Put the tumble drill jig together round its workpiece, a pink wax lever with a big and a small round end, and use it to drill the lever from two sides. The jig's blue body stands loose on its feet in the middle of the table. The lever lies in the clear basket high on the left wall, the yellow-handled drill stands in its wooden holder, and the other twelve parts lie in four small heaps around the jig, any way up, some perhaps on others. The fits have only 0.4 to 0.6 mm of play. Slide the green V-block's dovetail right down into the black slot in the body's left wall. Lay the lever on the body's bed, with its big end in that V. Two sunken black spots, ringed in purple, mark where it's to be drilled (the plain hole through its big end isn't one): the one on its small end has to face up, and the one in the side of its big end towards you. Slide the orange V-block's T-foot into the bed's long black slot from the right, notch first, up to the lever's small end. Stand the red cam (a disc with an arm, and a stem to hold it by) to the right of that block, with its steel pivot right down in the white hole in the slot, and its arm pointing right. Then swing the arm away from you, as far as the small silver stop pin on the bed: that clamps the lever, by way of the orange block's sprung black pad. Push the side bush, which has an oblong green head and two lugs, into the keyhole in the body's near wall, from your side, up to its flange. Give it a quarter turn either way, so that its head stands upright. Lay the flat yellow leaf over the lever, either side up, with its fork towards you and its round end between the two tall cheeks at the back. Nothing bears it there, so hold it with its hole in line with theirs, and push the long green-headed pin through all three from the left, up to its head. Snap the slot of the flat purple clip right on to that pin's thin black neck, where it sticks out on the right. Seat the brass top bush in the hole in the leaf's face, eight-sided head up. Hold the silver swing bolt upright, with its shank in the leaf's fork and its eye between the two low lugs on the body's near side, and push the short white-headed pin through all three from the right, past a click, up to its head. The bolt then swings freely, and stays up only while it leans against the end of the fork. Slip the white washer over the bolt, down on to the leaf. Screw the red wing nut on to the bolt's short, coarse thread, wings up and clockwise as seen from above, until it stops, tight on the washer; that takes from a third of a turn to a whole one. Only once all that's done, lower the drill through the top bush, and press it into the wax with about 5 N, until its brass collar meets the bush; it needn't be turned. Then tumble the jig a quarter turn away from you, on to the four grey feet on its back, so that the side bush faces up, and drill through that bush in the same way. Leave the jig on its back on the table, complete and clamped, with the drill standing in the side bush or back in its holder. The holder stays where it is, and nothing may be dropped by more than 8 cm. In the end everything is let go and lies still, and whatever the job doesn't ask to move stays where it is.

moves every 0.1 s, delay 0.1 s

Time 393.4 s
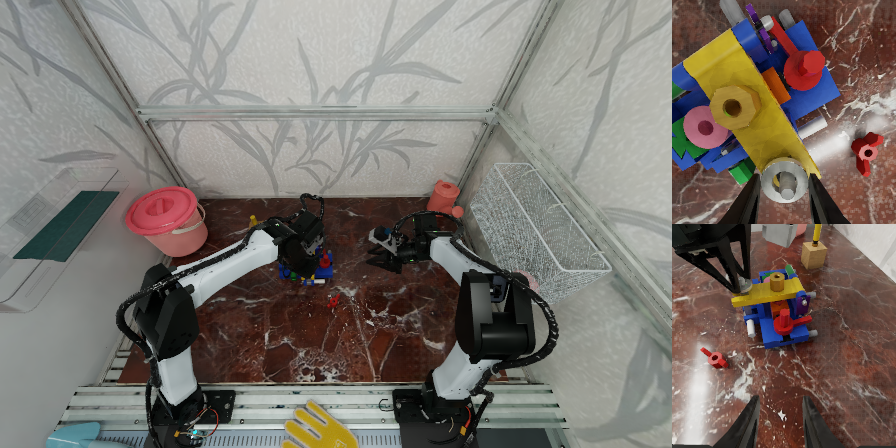C551 R524672354414547522524499597032 L481678347511597524588502453031

hold
hold
L501500500
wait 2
L502500500
L502500500
L502501500
L502501501
L503501502
L503502502
L503502502
L503503502
L503503502
L502504502
L502505502
L502506502
L502506502
L502507502
L502508502
L502509502
L502510501
L502511501
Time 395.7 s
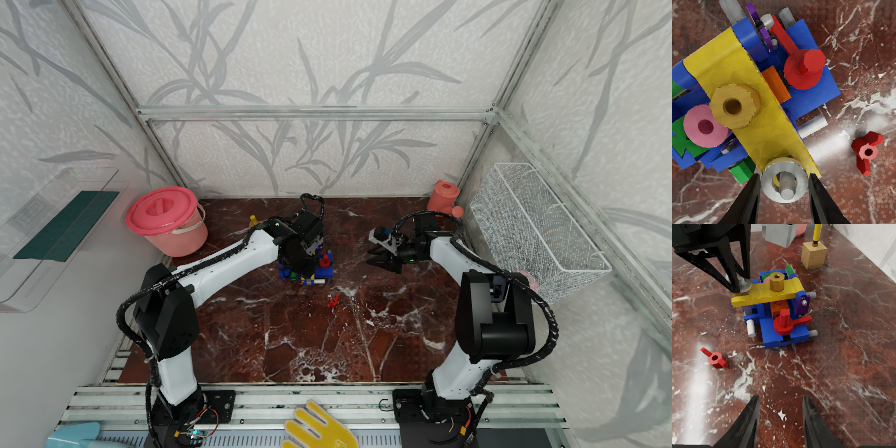C551 R524672354414547522524499597032 L481678347511597523588502453031

L501511501
L501512500
L501512500
L501512499
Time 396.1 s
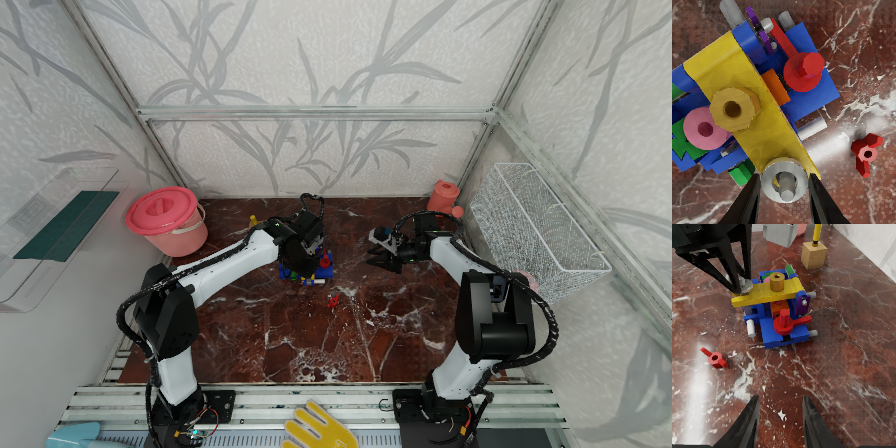C551 R524672354414547522524499597032 L482678347511596524588501453031

L500512499
L501509501
L502506502
L502503501
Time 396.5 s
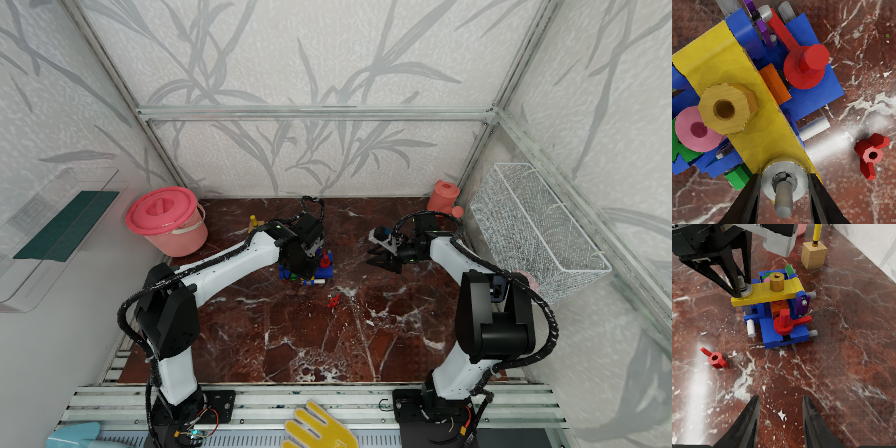C551 R524672354414547522524499597032 L481680347511597523588502453031

hold
hold
hold
L500501501500499500537
